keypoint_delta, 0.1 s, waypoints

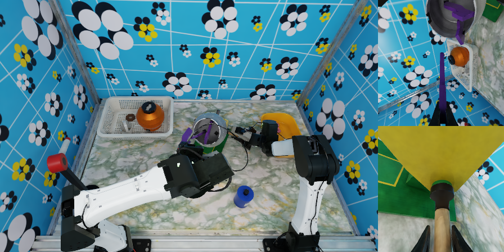R 243 839 618, -71 43 56, 36 -46 81, 28. L -3 559 369, -15 38 91, -19 90 -40, 8. Camera 876, 2 78 62, 100 -2 0

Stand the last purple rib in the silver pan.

R500496501502496507499498499 L521479491510508495517525491
